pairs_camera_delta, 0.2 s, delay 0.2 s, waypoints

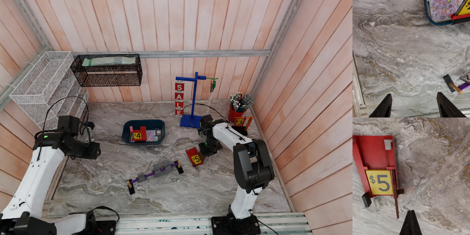R 166 192 914, 1 63 77, 93 -29 23, 0. L -367 150 766, 4 31 95, 99 8 -7, 60. Camera 893, 0 -64 -77

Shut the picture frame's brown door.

R: position x=-33 y=+14 z=+0 rotation rx=-0.2 ry=+0.0 rz=+0.0 | L: position x=-1 y=+1 z=+0 rotation rx=+0.2 ry=-0.3 rz=+0.1 grip=-1
